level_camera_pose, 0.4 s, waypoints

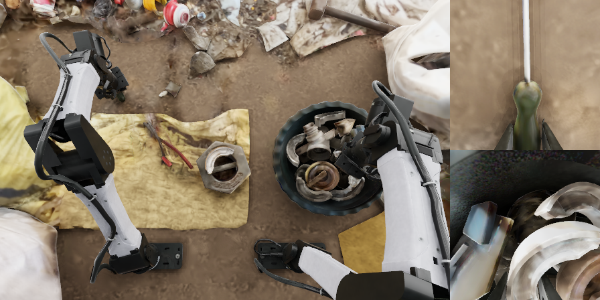R 348 579 124, 26 96 7, -59 22 -78, 27. L -363 689 387, -17 95 27, 84 0 54, 26. Camera 710, 2 97 25, 100 -2 0
R587645281526596507441522422027 L409672347483595527584500554026

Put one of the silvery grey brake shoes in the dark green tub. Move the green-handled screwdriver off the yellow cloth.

R587645281526596507441522422046 L409672347483595527584500554050
